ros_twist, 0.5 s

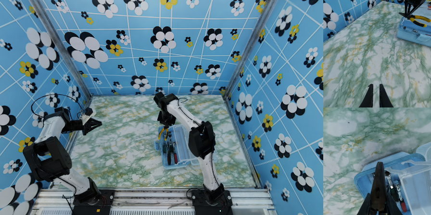R 380 -78 132, 11 -2 -99, -25 -97 -1, 23. L 342 314 195, 42 -75 -51, -86 -50 2, 11. Camera -114 -53 901, 63 1 -77, 1 -100 -1

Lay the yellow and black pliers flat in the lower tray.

right_twist: {linear: {x: -0.089, y: -0.150, z: -0.035}, angular: {x: -0.12, y: 0.03, z: 0.44}}
right_gripper: {position: 0.000}
left_twist: {linear: {x: 0.000, y: 0.000, z: 0.000}, angular: {x: 0.00, y: 0.00, z: 0.00}}
left_gripper: {position: 0.011}
